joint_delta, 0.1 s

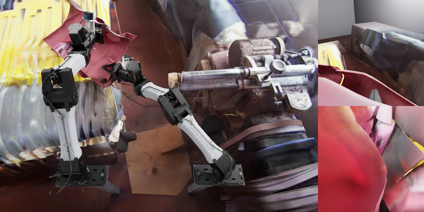R joints 40 169 133 36 -28 86, 517 240 75, 38 93 -1, 5 -2 -100, 20. L joints 2 137 106 25 23 3, 685 246 199, 92 -37 -11, -37 -93 0, 0. Camera -123 -27 887, 46 -1 -89, -1 -100 1

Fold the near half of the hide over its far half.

R500500500501500500480 L502495495489503498500
